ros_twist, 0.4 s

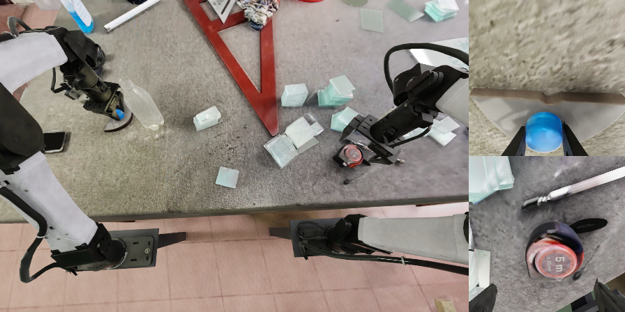R 239 -386 78, -1 1 -100, -74 -68 0, 91. L 419 346 30, -1 0 -100, 97 -23 -1, 32. Camera 45 -8 557, 36 -4 -93, -5 -100 2

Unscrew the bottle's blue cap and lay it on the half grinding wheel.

right_twist: {linear: {x: 0.000, y: 0.000, z: 0.000}, angular: {x: 0.00, y: 0.00, z: 0.00}}
right_gripper: {position: 0.091}
left_twist: {linear: {x: -0.024, y: 0.008, z: 0.004}, angular: {x: 0.05, y: 0.08, z: -0.02}}
left_gripper: {position: 0.070}
